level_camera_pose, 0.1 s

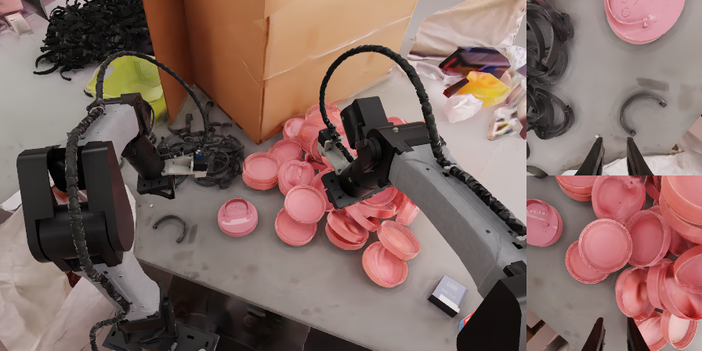R 149 542 399, -15 93 34, 92 0 40, 22. L -208 611 464, 19 98 9, 14 6 -99, 23. Camera 717, 0 77 64, 100 0 0
R537635350485593534592500540022 L448653366519598509514506401023

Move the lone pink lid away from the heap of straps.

R519643359478593530578499562022 L446665364517598497489498401022
